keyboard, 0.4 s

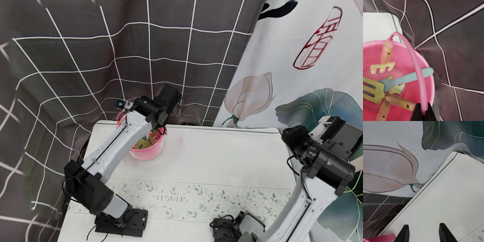R 356 564 307, 9 67 74, 64 53 -56, 34. L -133 644 441, -42 70 58, 35 -46 82, 6. Camera 913, 2 85 53, 100 -2 0

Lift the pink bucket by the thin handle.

L> r1 x6
